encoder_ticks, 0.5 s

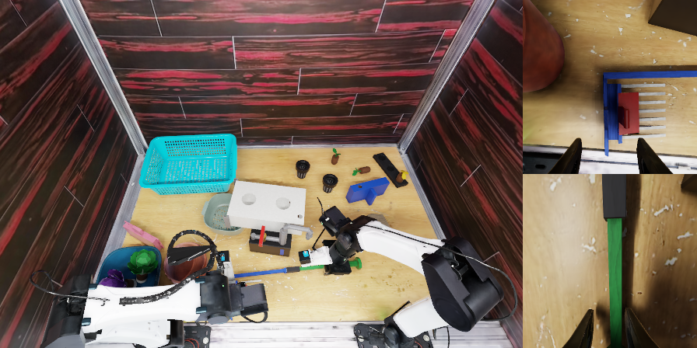R joints 30 88 45 -44 -14 -62, 193 -144 22, -7 23 -97, 100 6 -6, 28. L joints -80 65 43 -65 -24 -84, 99 149 92, 41 3 -91, 8 -100 1, 51. Camera -117 52 882, 63 0 -78, -1 -100 -1
2390,3044,2565,1542,1893,1340,28,1137,2788,2542,1304,1771,1092,51

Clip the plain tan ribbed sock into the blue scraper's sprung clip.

2116,2756,2566,1328,1957,1194,38,1137,2788,2542,1304,1771,1092,52
